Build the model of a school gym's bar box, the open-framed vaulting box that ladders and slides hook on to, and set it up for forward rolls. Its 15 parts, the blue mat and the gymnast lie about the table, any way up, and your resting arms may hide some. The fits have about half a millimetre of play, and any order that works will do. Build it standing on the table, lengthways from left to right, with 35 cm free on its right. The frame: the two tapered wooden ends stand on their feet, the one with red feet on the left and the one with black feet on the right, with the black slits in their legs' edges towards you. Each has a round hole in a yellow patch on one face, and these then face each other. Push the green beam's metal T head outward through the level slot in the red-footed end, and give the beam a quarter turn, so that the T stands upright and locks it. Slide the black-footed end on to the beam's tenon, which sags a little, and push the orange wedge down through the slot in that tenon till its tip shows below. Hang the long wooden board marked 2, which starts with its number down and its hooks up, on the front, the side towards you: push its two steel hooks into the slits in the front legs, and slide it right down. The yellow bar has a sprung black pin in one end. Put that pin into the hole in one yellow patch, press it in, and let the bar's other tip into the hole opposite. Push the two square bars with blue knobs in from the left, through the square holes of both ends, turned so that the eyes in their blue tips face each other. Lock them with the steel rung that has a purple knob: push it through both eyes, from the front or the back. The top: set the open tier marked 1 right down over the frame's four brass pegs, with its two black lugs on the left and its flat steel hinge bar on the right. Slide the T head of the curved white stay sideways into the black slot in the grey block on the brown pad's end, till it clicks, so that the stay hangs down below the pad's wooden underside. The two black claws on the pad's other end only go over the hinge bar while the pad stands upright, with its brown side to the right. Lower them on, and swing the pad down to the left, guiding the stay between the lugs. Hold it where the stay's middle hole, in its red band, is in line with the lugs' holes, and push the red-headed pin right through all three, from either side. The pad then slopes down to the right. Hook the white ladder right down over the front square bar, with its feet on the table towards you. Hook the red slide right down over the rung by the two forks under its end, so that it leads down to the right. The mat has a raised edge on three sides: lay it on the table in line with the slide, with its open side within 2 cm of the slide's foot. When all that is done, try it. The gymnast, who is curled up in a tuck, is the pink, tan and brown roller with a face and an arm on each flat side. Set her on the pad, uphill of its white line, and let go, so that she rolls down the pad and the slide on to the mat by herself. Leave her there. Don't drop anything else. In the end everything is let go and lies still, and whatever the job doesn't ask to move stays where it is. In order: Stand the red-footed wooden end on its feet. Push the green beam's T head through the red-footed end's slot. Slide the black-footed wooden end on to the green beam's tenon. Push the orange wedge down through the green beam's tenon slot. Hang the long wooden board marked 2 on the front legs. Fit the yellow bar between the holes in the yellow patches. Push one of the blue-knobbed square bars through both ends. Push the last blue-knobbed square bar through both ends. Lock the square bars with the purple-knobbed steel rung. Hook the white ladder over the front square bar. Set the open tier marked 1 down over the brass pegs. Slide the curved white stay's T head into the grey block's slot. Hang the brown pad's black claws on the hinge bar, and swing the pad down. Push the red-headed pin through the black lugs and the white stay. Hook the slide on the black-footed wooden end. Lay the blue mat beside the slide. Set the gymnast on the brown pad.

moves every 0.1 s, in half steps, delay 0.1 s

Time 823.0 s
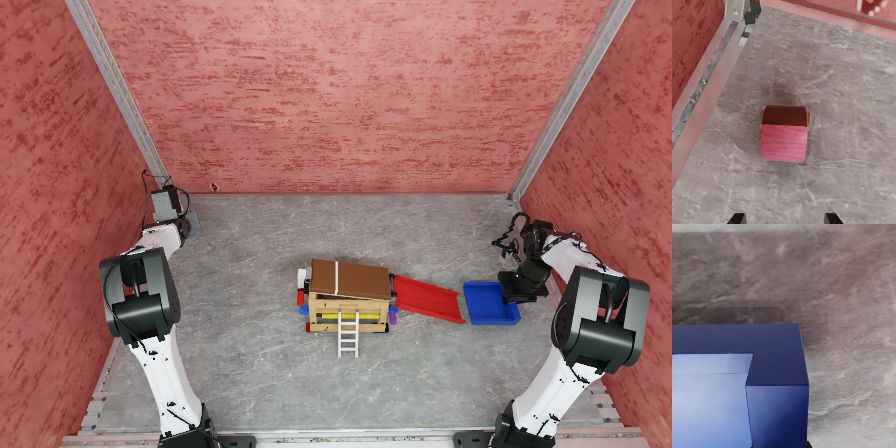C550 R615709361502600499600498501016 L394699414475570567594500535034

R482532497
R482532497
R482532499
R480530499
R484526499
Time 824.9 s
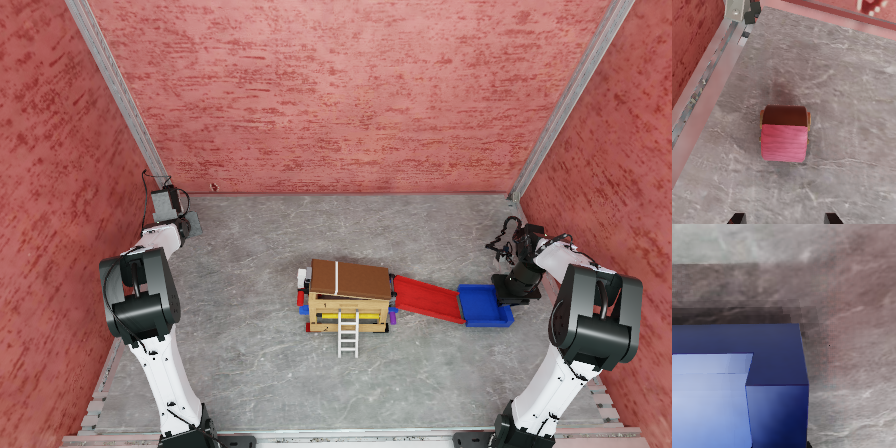C550 R613713361502600499600498501016 L394699414475570567594500535034

R494510498
hold
hold
hold
R498500500500498502528 L500500500500500500535
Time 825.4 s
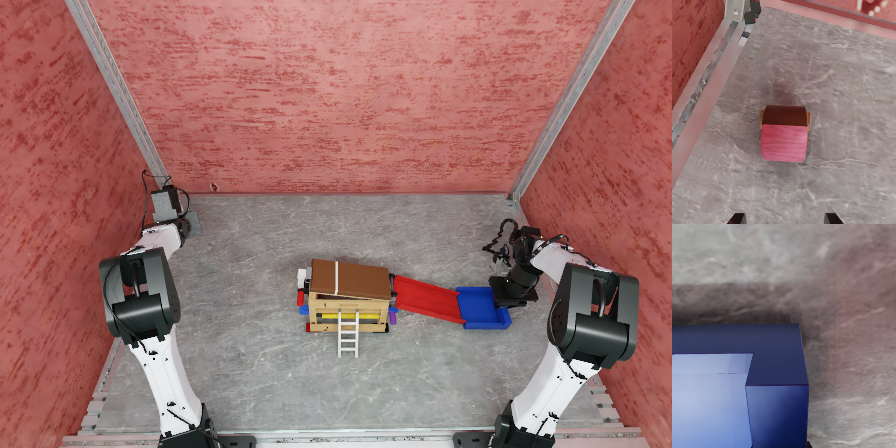C550 R612715360501600498600499502016 L394699414475570567594500535034

R496502498500498502528 L500500500500500500535
R494502498500498502523 L500500500500500500519
R494504498
R494504498
R496504498
R496498496
R498492496
R498476496
R498462498
R492438500
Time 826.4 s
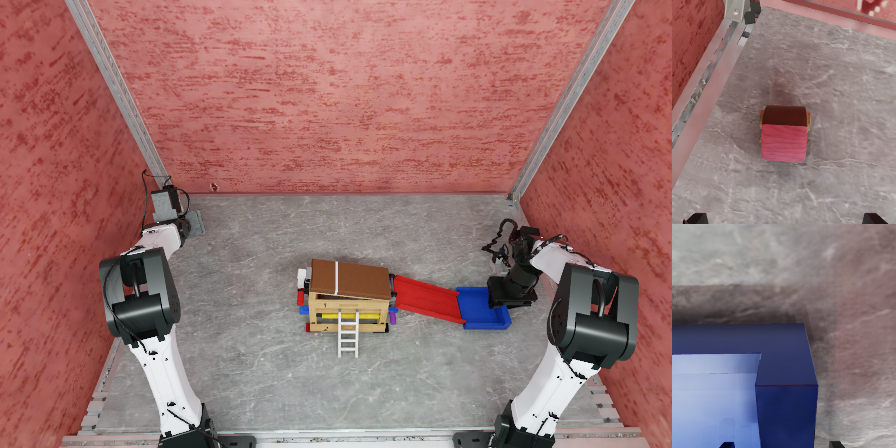C550 R611715360501600498600499502042 L394699414475570567594500535069

R486420501504500496500
R466408496509498490500
R451404485511496487500
R457420482509498484500
R459430476511500483500
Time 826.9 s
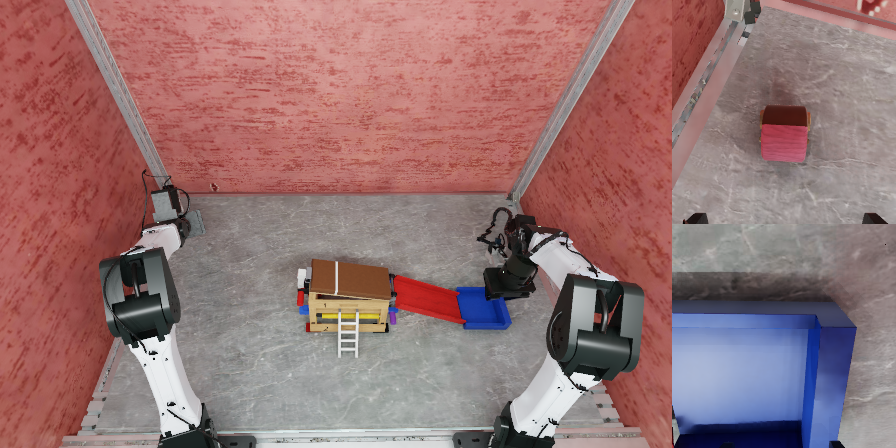C550 R604703361503600502600497506042 L394699414475570567594500535069

R460438468513502481500
R452438461517502477500
R470450468513504483500
R474450469517504483500
R474452465519506483500
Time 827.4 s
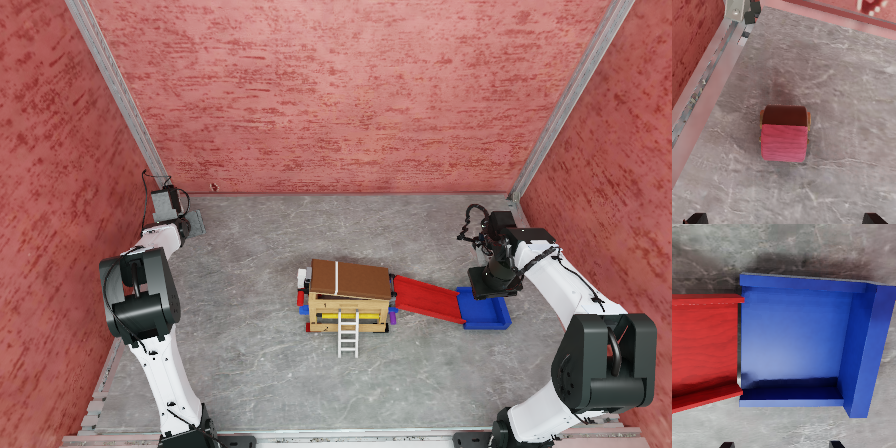C550 R593692356511599511599488510042 L394699414475570567594500535069

R464446454525504479500
R474452469521504485500
R482450467525506487500
R482454461529508488500
R477452451531506488500
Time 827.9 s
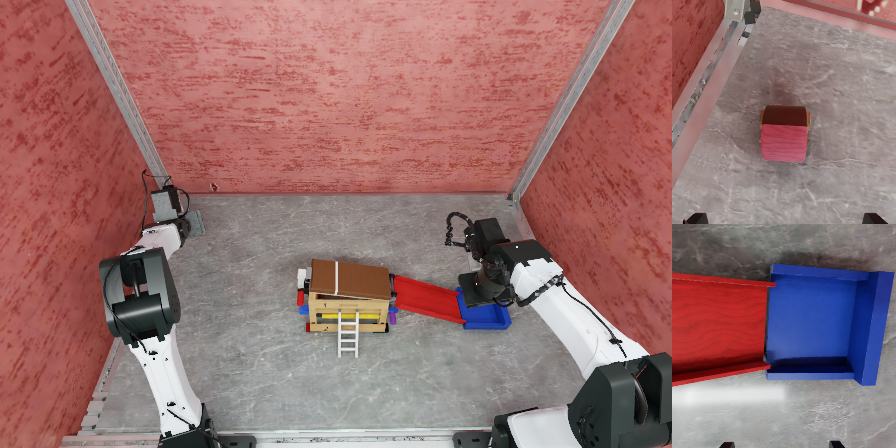C550 R584684350517596524598480510042 L394699414475570567594500535069

R473442446540504492500
R483440447544508496500
R492454456536510496500
R498456456540510502500
R502460460540510504500
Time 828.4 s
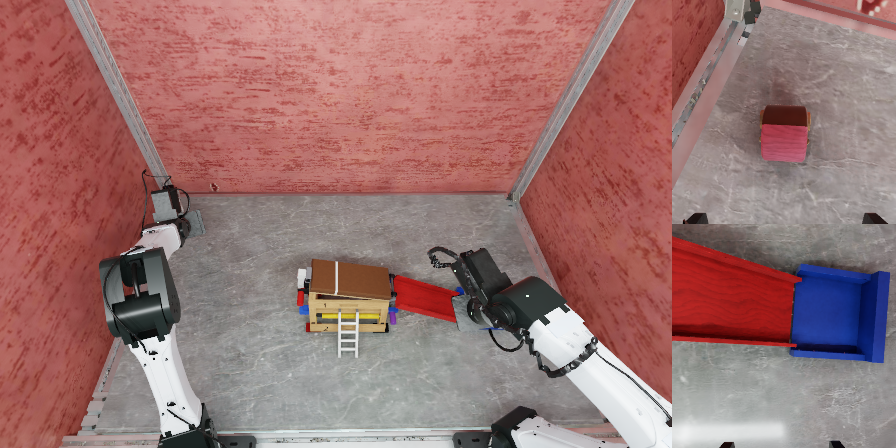C550 R575675338515588545597478510042 L394699414475570567594500535069

R506468466536510506500
R509464474538512510500
R511470479533512512500
R509474478531510512500
R513476489528510510500
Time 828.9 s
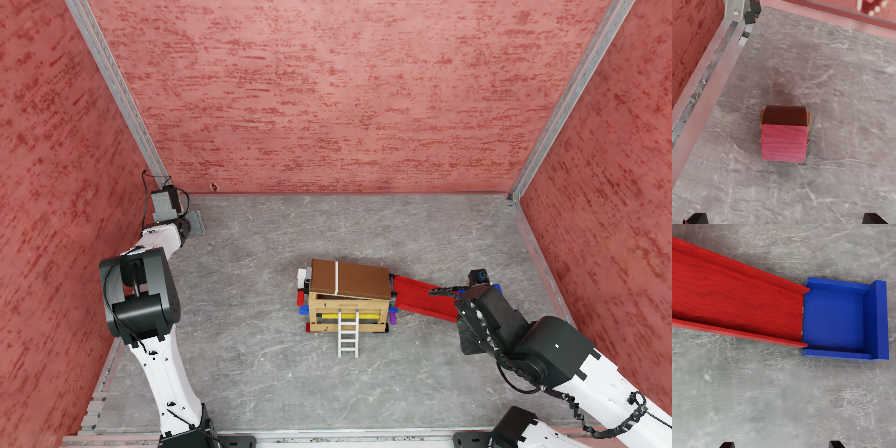C550 R573670329508579561598484508042 L394699414475570567594500535069

R514480493526510509500
R514482495524510509500
R512482495523508511500
R512478497523508511500
R512482501520510509500
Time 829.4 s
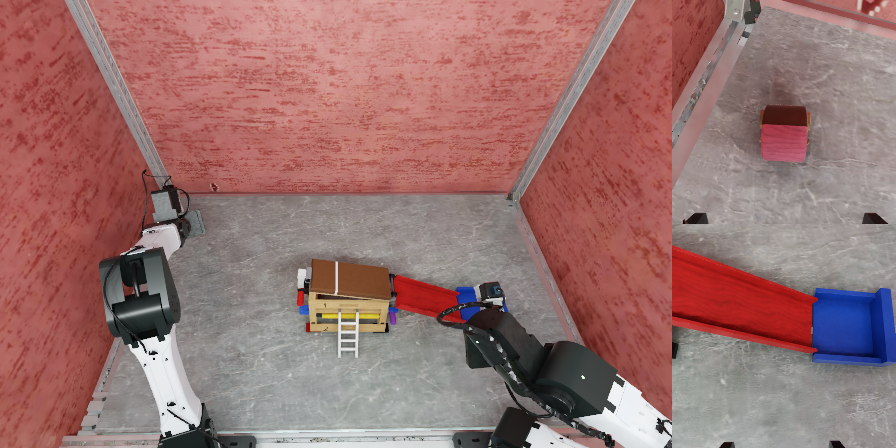C550 R573668325501572569599491508042 L394699414475570567594500535069

R510482501520510509500
R510486499519508511500
R512486501518508509500
R516484505516510507500
R513484511512510503500
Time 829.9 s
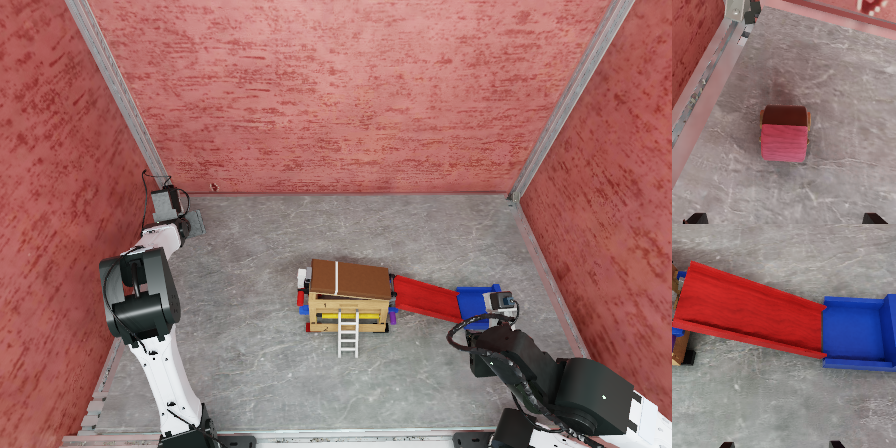C550 R573667323495567574600498508042 L394699414475570567594500535069

R509488511510510501500
R509488511510508501500
R509488511510508501500
R509488511510508499500
R509488511510508499500
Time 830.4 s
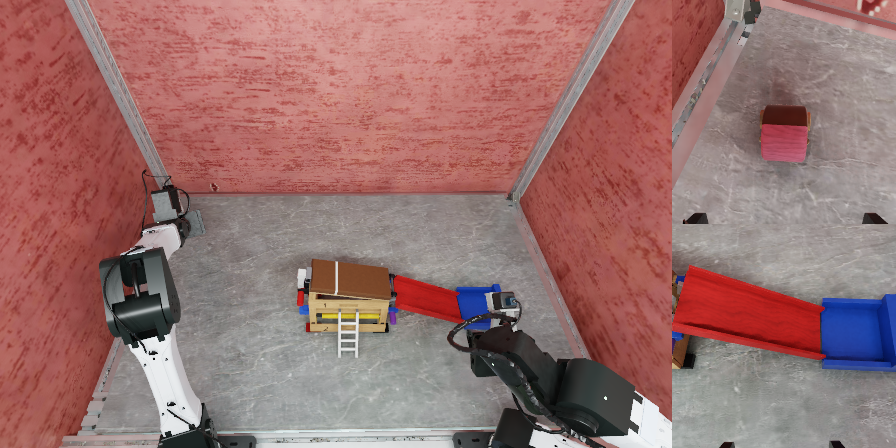C550 R573667323496567574600499507042 L394699414475570567594500535069

R509488511510508499500
R509488511508508500500
R507488510508506500500
R507488510508506498500
R507488510508506500500
R507488510508506500500
R507488510508506500500
R505488510508506500500
R505488510508506500500
R505488510508506500500
R507488510508506500500
R507488510508506500500
R505488510508506500500
R506488508508506500500
R505488510508506500500
R505488510508506500500
R507490510508506500500
R506490508508504500500 L493518518500502500500
R506490508508504500500 L486538535
R506490508508506500500 L481550553500504502500
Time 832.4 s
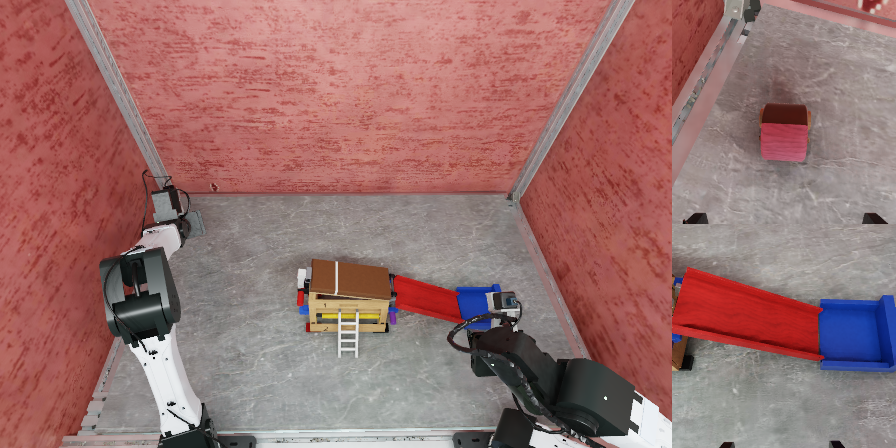C550 R574667323497566575600498506042 L394701415475571566594500535069

R506490508508506500500 L481542559504504502500
R506490508508506500500 L483516551508506502500
R506490508508506500500 L483498547510506505500
R506490508508506500500 L483490545510504505500
R506490508506504500500 L484486537510504505500
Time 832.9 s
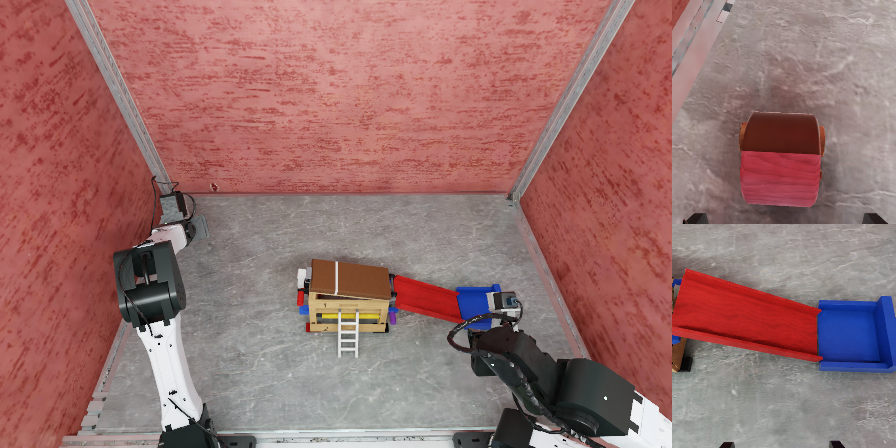C550 R574666323497566575600498506042 L392713421476574563594501535069

R506490508506504500500 L486492531508504502500
R504490508506504500500 L488496527508504502500
R502490508506504500500 L488494529508504502500
R504492508506504500500 L489490523508504502500
R504492508506504500500 L489488523508504502500
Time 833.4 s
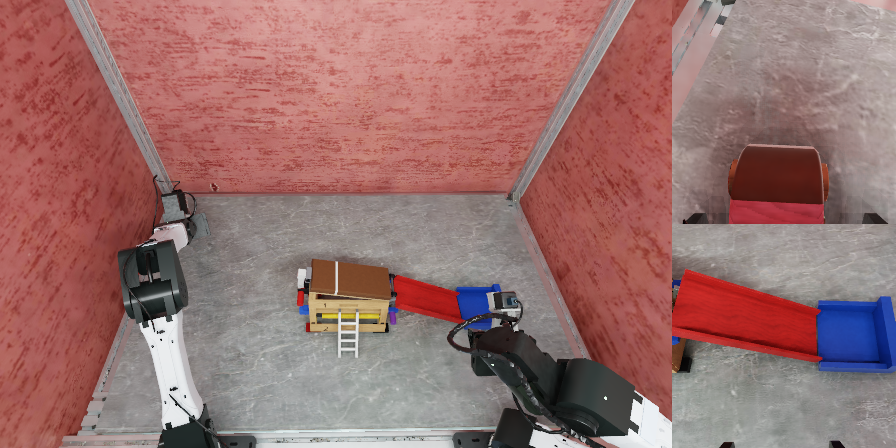C550 R574666323497566575600498505042 L391715425476573564594501535069

R504490508506504500500 L489486525508504502500
R504490508506504500500 L486488529508504502500
R504490508506504500500 L487490525506504502500
R502490508506504500500 L489490519506504500500
R504490508506504500500 L491488514
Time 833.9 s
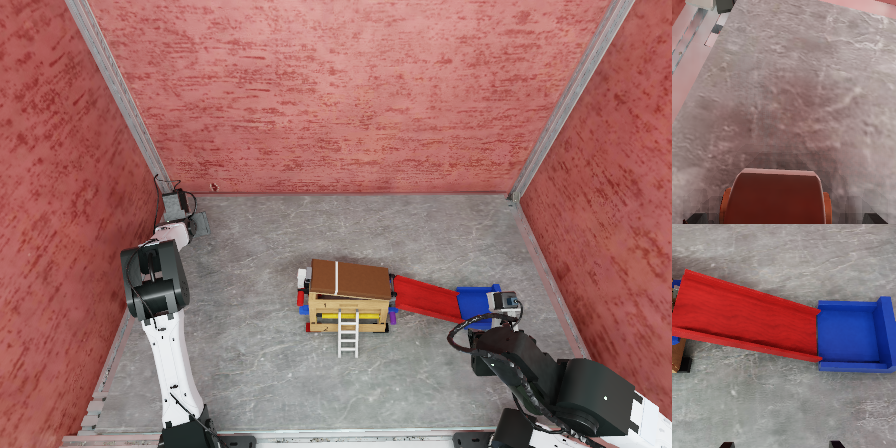C550 R574666323497566575600498505042 L390717428476572565594501534069

R504490508506504500500 L491486510
R504492508506504500500 L491484510
R504490508506504500500 L491484510
R504492508506504500500 L491484510
R502490508506504500500 L491484510
R502490508506504500500 L491484510
R504490508506504500500 L491486510
R504490508506504500500 L496490508
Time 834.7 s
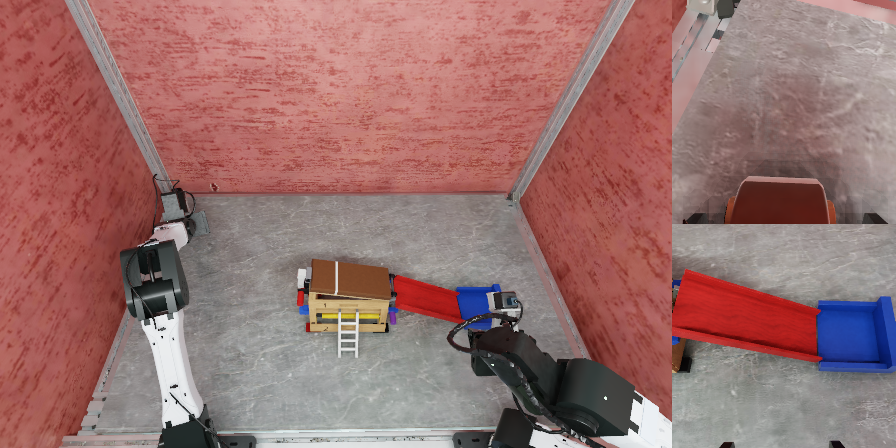C550 R574666323497566575600498505042 L389716428476571566594500534069

R504490508506504500500 L500496504
R504490508506504500500
R504490508506504500500
R502490508506504500500
R504490508506504500500
R504490508506504500500
R504490508506504500500
R502490508506504500500
R504490508506504500500
R504490508506504500500
R504490508506504500500
R504490508506504500500
R504490508506504500500
R502492508506504500500
R502490508506504500500
R504490508506504500500 L500500500500500500460
R504490508506504500500 L500500500500500500460
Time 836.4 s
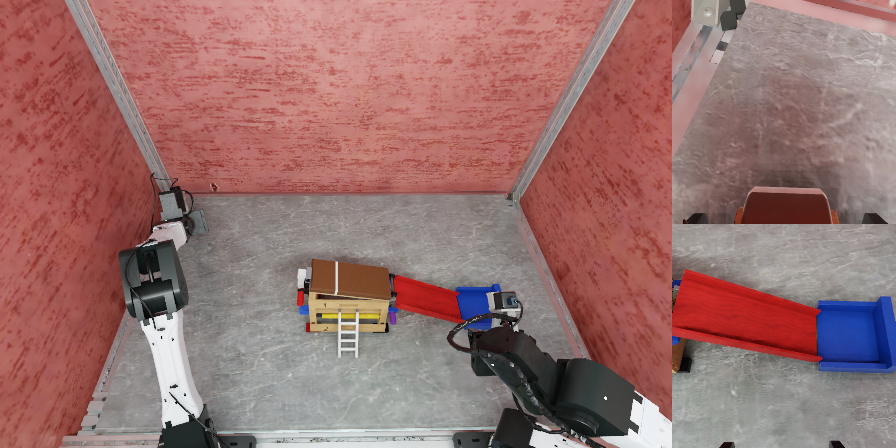C550 R574666323497566575600498505042 L388715429476571567594500533060

R504490508506504500500 L500500500500500500460
R504490508506504500500 L500500500500500500464
R504492508506504500500 L500500500500500500464
R504490508506504500500 L500500500500500500464
R504490508506504500500
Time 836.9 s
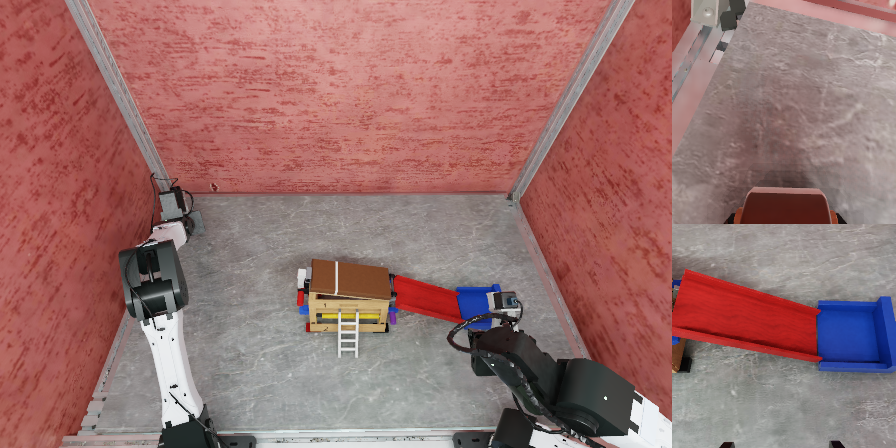C550 R574666323497566575600498505042 L388715429476571567594500533037

R502492508506504500500
R504490508506504500500
R504490508506504500500
R504490508506504500500
R502490508506504500500
R502490508506504500500
R504490508506504500500
R504490508506504500500
R504490508506504500500
R504490508506504500500
R504490508506504500500
R502490508506504500500
R502490508506504500500
R504490508506504500500
R504490508506504500500
R504490508506504500500
R504490508506504500500
R504490508506504500500
R504490508506504500500
R502490508506504500500
R502490508506504500500
R504490508506504500500
R504492508506504500500
R502492506506504500500
R502490506506504500500 L500492500
R504492508506504500500 L500484500
R504492508506504500500 L504468500
R504492506506504500500 L506450500500502500490
R502492506506502502500 L526434501496510502490
R502492506506502502500 L548420501496518502490
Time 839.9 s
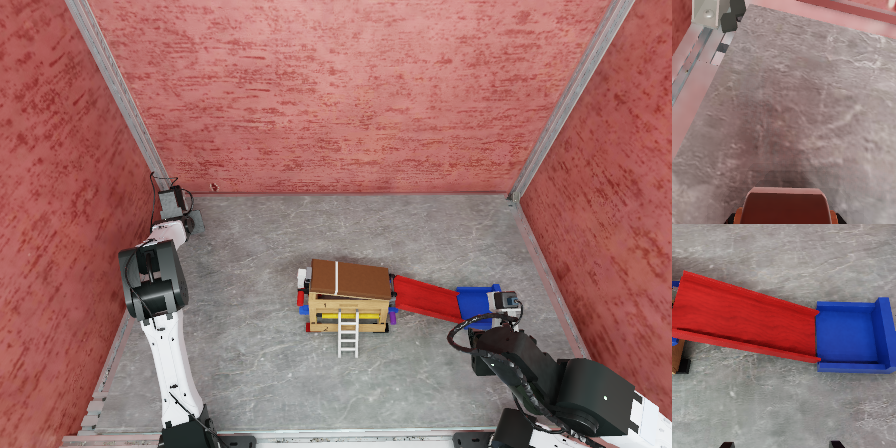C550 R574666323498566575600498505042 L388714429477571566594500533037

R502492506506504500500 L570412500494526504490
R502492506506502502500 L588408497494532504490
R502492506506504502500 L592402499496534506490
R502492506506504502500 L590400495498534506490
R502492506506502502500 L587402489498534506490
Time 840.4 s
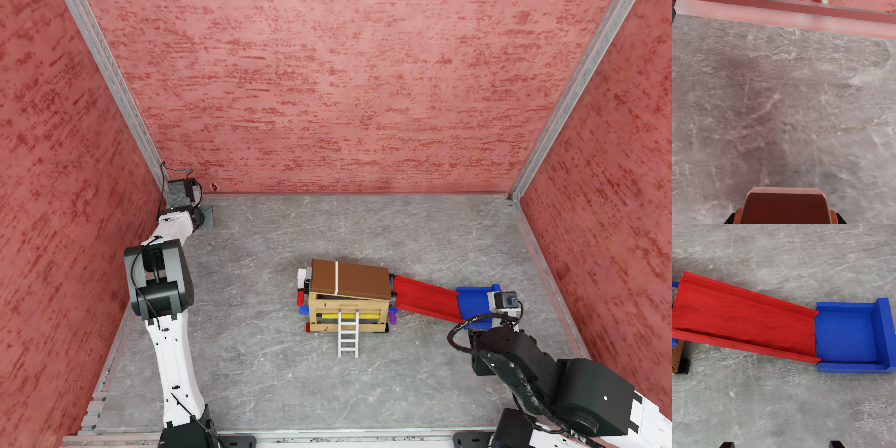C550 R574666323498566576600498505042 L401709430486575564598503517037

R502492506506504500500 L585406483496534506490
R502492506506504502500 L587406481498536506490
R502492506506502502500 L589406477498536506490
R502492506 L590406475498536504490
R502492506 L590406471498536504490
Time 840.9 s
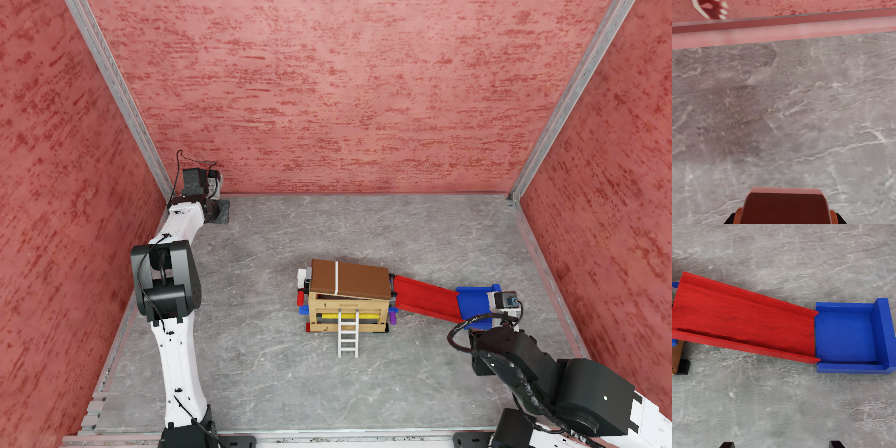C550 R574666323498565576600498505042 L417701428498578562600506496037

R500492506 L590406467498538504490
R500492506 L588410461498538504490
R500492506 L589410457498538504490
R500492506 L589412453498538504490
R500492506506502502500 L587412451498538502490
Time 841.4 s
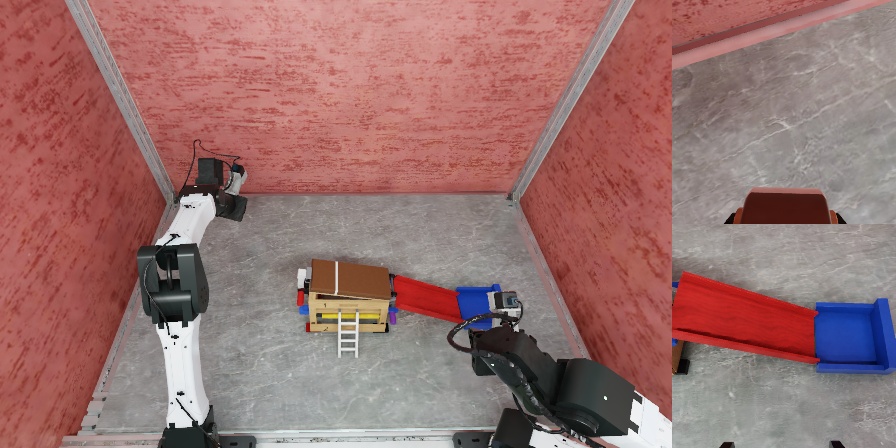C550 R574666323498565576600497505042 L433692425510580559596508473037

R500494506 L585412447498538502490
R502494504 L583414442500538502490
R502496504 L582416438498536502490
R502496504 L582416434498538500490
R502496504 L582420430498538500490
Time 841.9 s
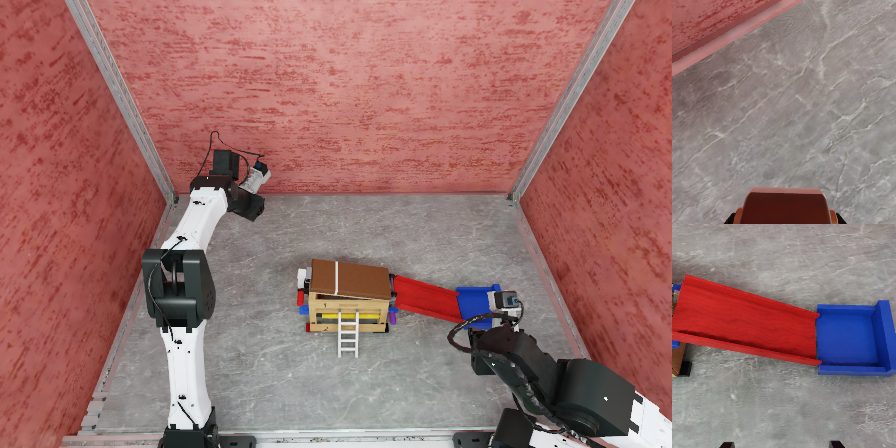C550 R574666323497565576600498505042 L449684418521582553587509452037

R502496504 L578424428498538500490
R502496504 L576424424498538500490
R502494504 L575424420498538500490
R502494504 L573426420498538500490
R502496502 L571426414498538498490
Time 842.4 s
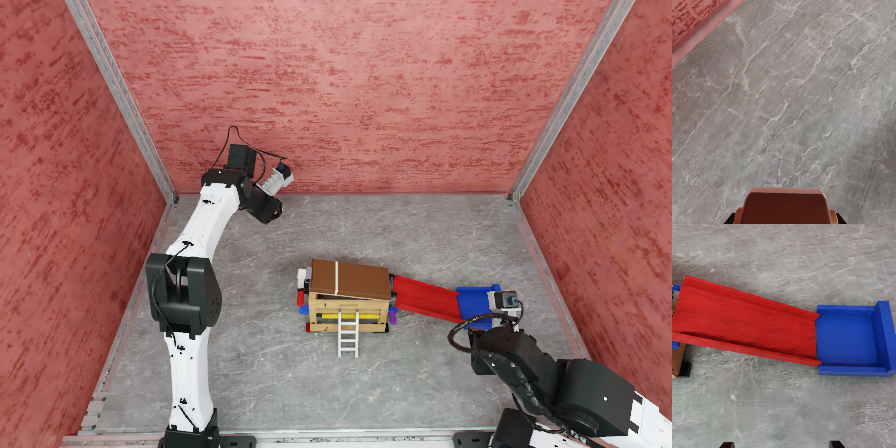C550 R574666323498565576600498505042 L463677409531584545574509433037

R502496502 L569428412498540498490
R502496502 L565432409496538498490
R502496502 L563436405496538498490
L564438401496540496490
L558442401496538496490
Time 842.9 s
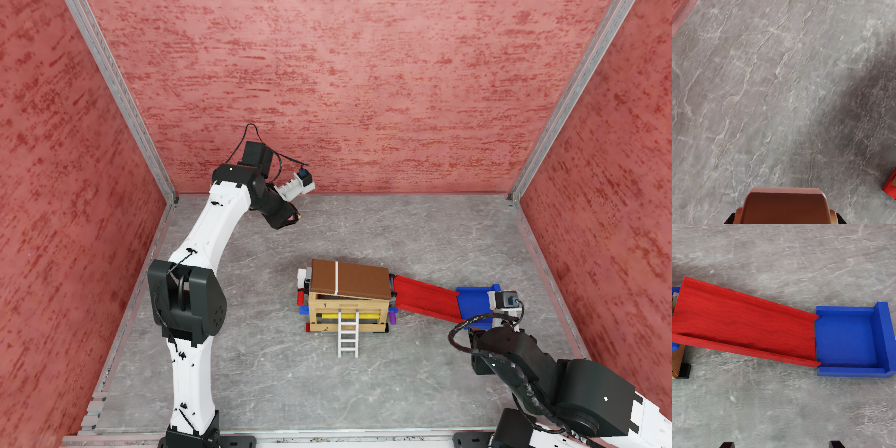C550 R574666324498564577600498505042 L476671398539585536556509418037

L556446395494540496490
L554452391492540496490
L550460393490538495490
L548466388490538495490
L547470382488540495490
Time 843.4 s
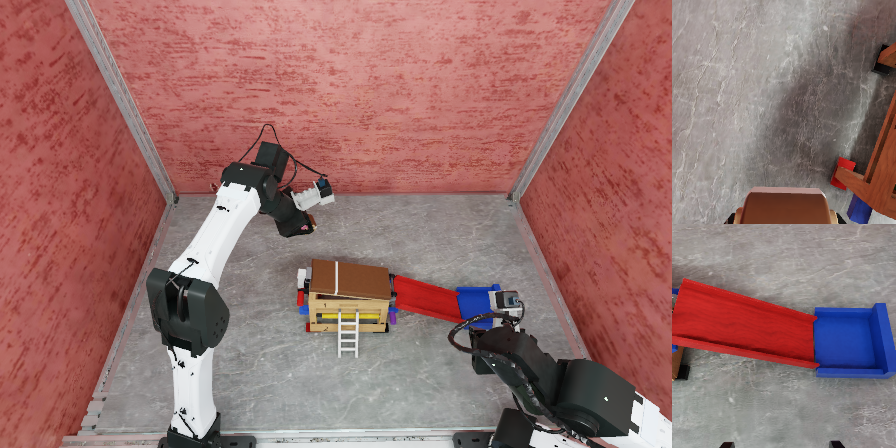C550 R574665324498564577600498504042 L488664385547585525536508407037

L540474386488538495490
L534476392488534495490
L525480401488530495490
L519482411488526495490
L514482421488522495490
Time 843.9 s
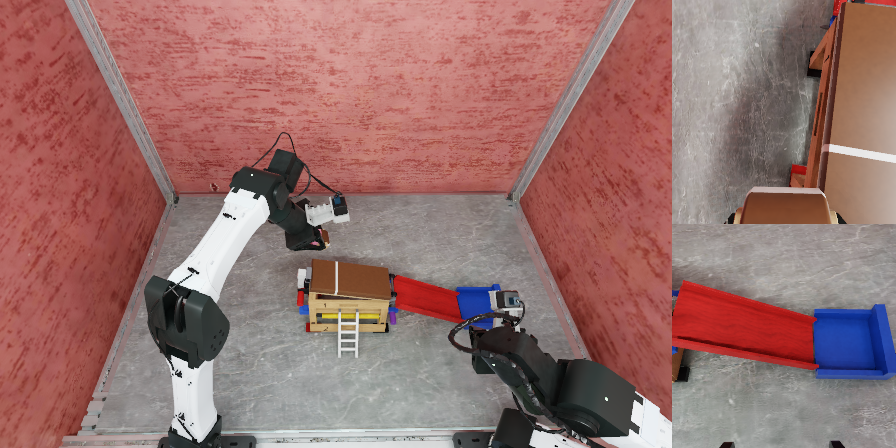C550 R574665324498563577600498504042 L495662372551585514516506401037

L510484426488518495490
L506484436488512497490
L503484440488510497490
L503482442490510495490
L503482440490512495490
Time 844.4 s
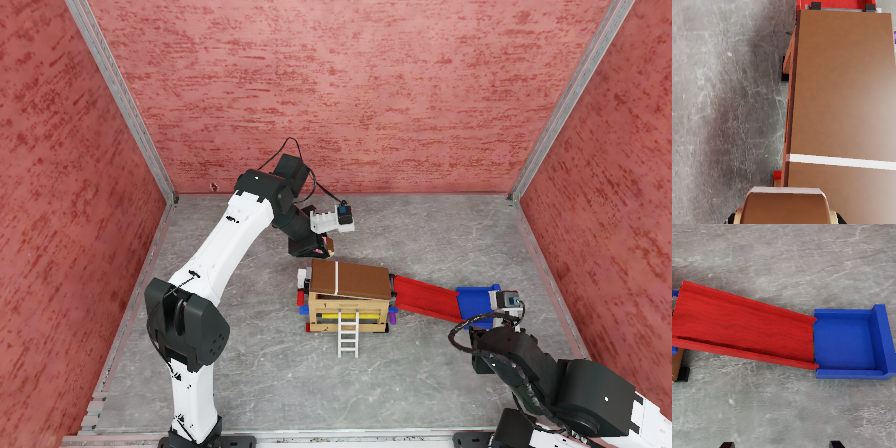C550 R574665324498563577600498504042 L498663367552585508508505400037

L505482438490512495490
L505482438488512495490
L503484442488510495490
L499484448488506497490
L497484454490504497490
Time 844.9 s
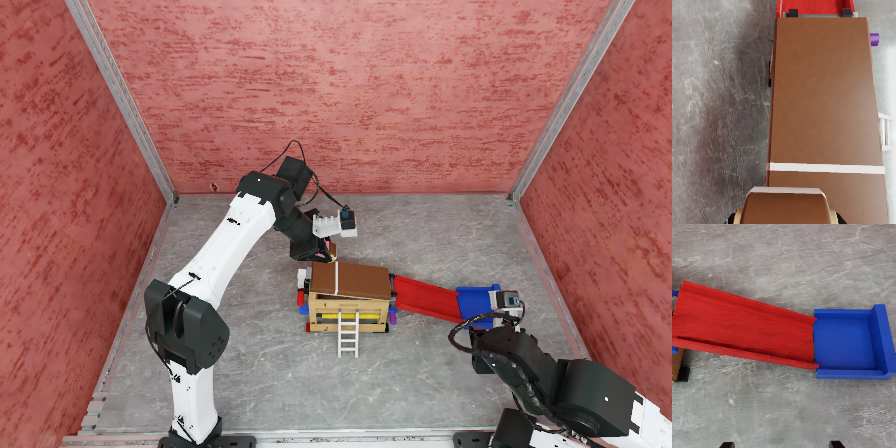C550 R574665324498563577600498504042 L499662364553585505503504400037

L497482454490504497490
L496482456490504497490
L496482456490504497490
L496482458490502497490
L496482458490502497490
L496482458490502495490
L496482458490502495490
L496482458490502497490
L496482460490502497490
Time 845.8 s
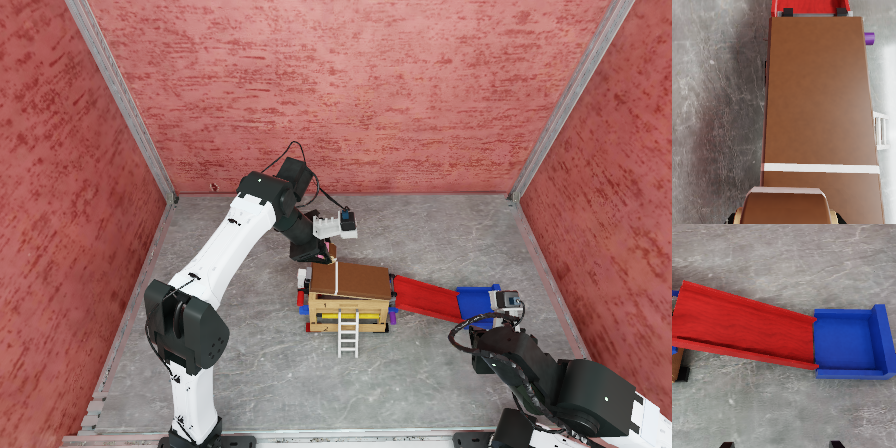C550 R574665324498563577600498504042 L499663364553585504502503400037

L496482460490502495490
L496482460490502495490
L496482460490502497490
L496482460490502497490
L496482460492502498490
L496482460492502496490
L496482460492502496490
L496482460492502496490
L498482464492502496490
L498482464492502496490
L498482464492502496490
L498482464492502496490
L498482464492502496490
L498482464492502496490
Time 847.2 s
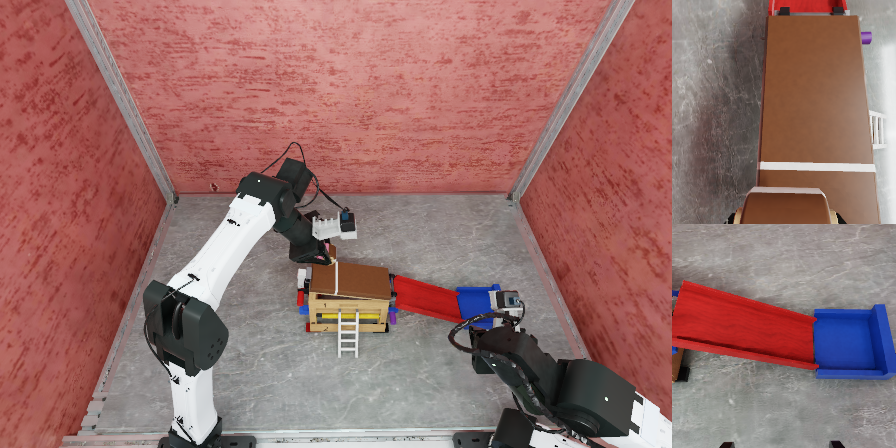C550 R574665324498563577600498504042 L499663363553585504502503400037

L498484466492502498490
L498484462490502497490
L498490464488502497490
L498492466488502497490
L497496474490502499490
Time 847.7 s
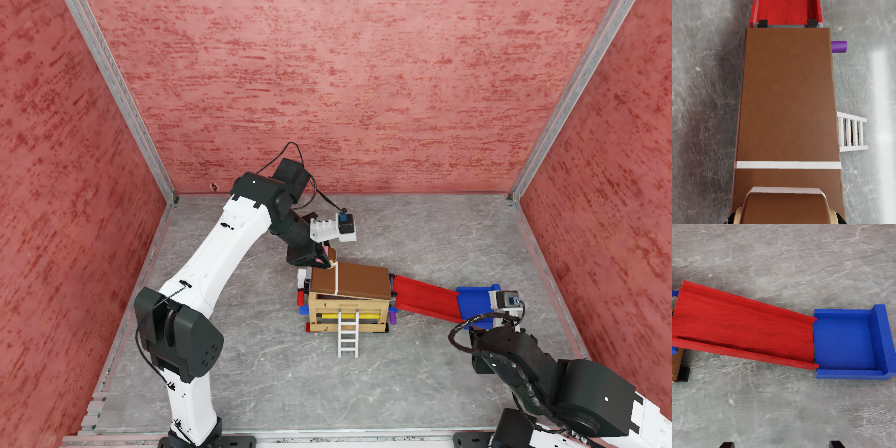C550 R574665324498563577600498504042 L499659358555583501501501400037

L499500482492500500490
L501502488
L500504496498500502490
L500508502
L500510508500498502490
L499512514
L499514520502498504490
L499514518
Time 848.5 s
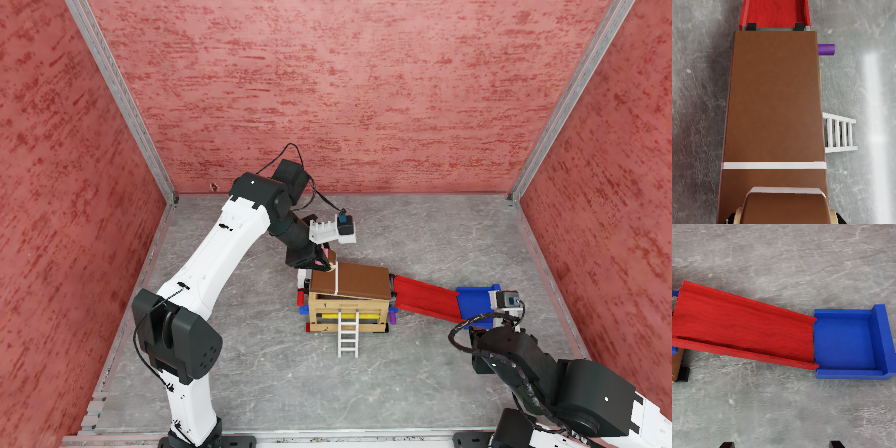C550 R574665324498563577600498504042 L499658356556583499500499400037

L499514516
L499514518
L499514518
L499514516
L499514516
L499514518
L499514518
L499514516
L499514516
L499514516
L499514516
L499514518
L499514516
L497512514
L497510510
L497508510
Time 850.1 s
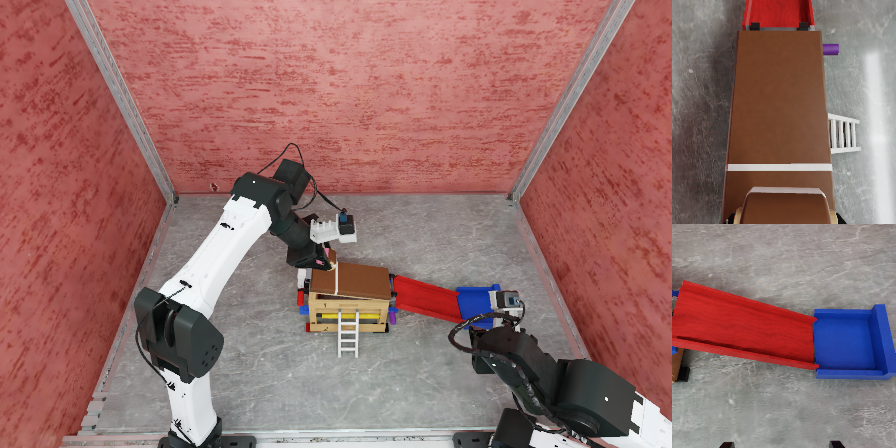C550 R574665324498563577600498504042 L499659357556583500500499400037

L497508510
L497508510
L497508510
L497508510
L497508510
L497508510
L498508508
L498506504
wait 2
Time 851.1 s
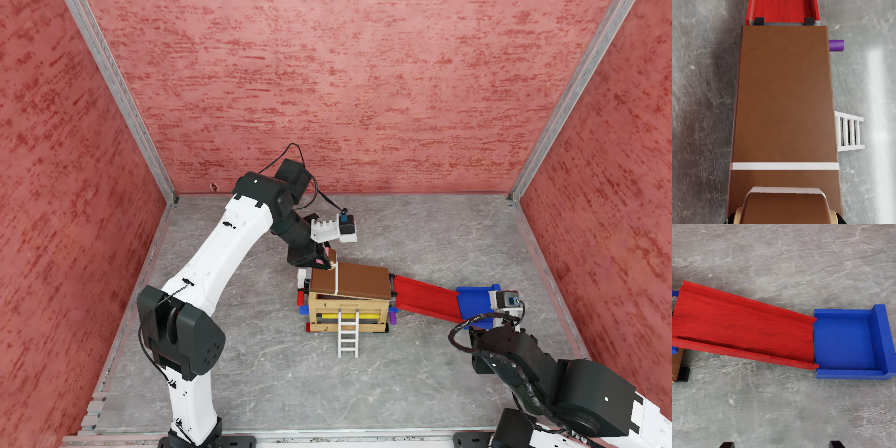C550 R574665324498563577600498504042 L499660358554584500501499400037

hold
L500506500
L500512500
L500514500
L498520498
L498522496
L498518496
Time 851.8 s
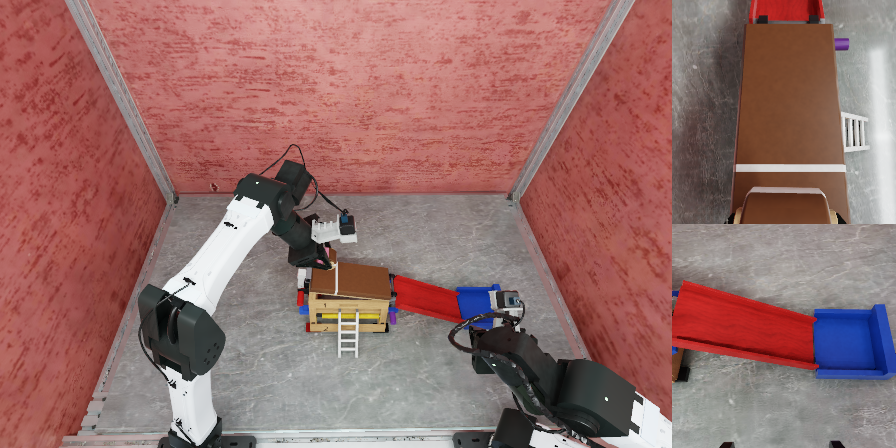C550 R574665324498563577600498504042 L499661359554584501501500400037

L498516496500498498490
L498514496
L498510494
L498502494
L498498494
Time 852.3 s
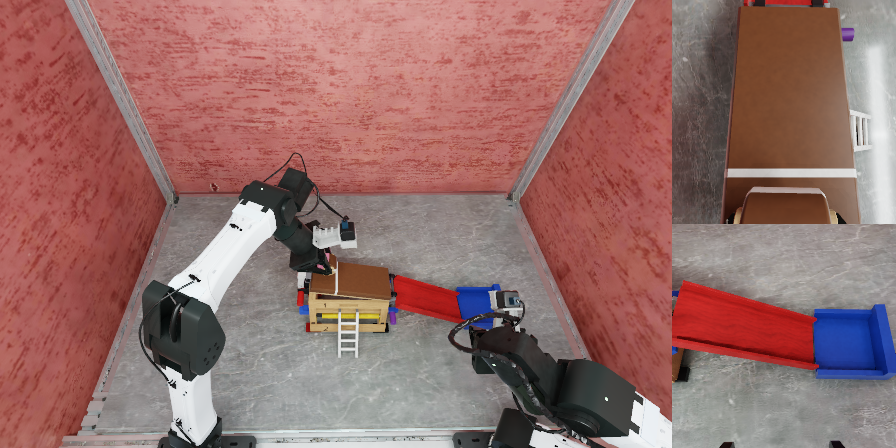C550 R574665324498563577600498504042 L500667359554584499501498400037

L499500490
L499498490
L499498490
L497494490
L497490488
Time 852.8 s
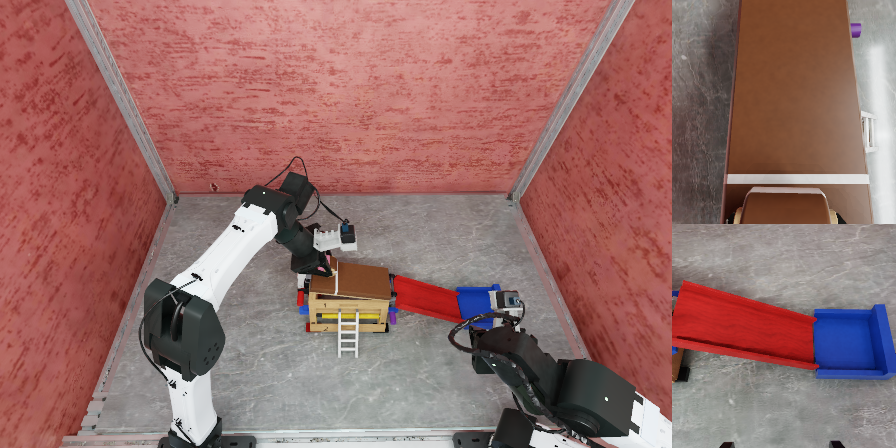C550 R574665324498563577600498504042 L500670360554584499501499400037

L497488488
L497488488
L497488488
L495488488
L495488488
L497488488
L497488486
L497488486
L495488488
L495488488
L497488486
L497488486
L497488486
L495488488
L497488488
L497488486
L497488486
L495488488
L495488488
L497488486
L497488486
L497488486
L495488488
L495488488
L495482482502498496490
L493478474
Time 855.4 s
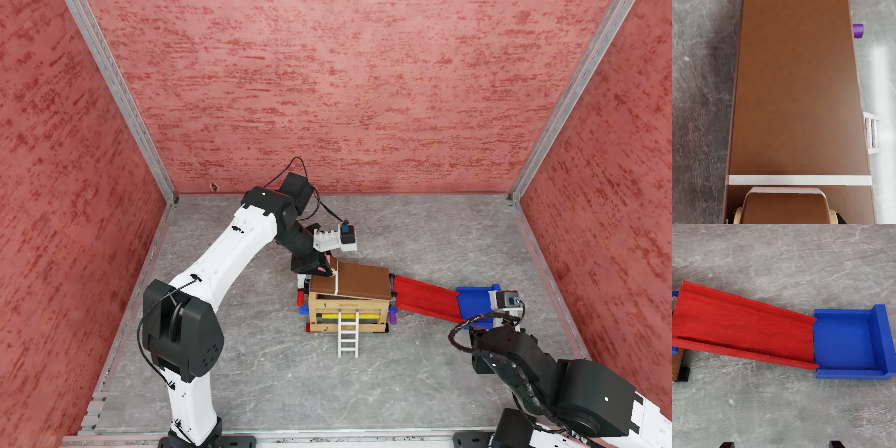C550 R574665324498563577600498504043 L500670360554584500501499400037

L495478476
L495478480
L497488490
L498494496
L498496498
